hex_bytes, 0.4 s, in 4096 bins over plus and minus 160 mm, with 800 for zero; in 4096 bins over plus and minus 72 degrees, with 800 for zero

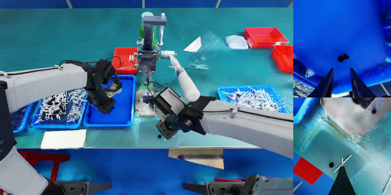R 72 535 182, -18 96 19, 75 1 66, 2. L -184 546 266, -2 100 1, 83 2 -56, 39. Camera 580, 0 86 51, 100 0 0

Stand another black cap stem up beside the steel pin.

8636E989C718863B11FFF8008008008038047FF92C
